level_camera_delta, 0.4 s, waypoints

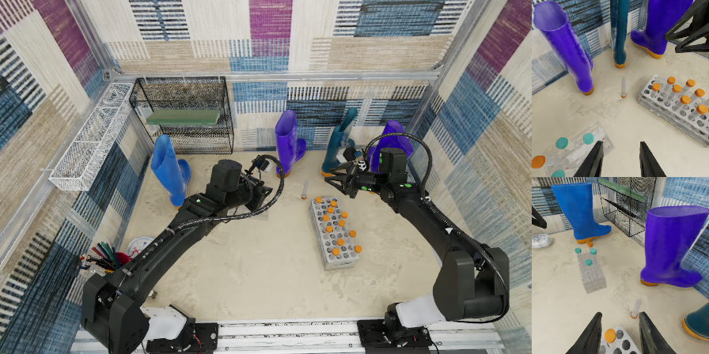R 198 639 515, -80 35 48, 51 -3 86, 35. L -8 622 458, 61 51 61, 70 1 -71, 31. Camera 889, -1 78 62, 100 1 0

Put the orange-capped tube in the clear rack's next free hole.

R482534524474545474501 L500500500500500500499
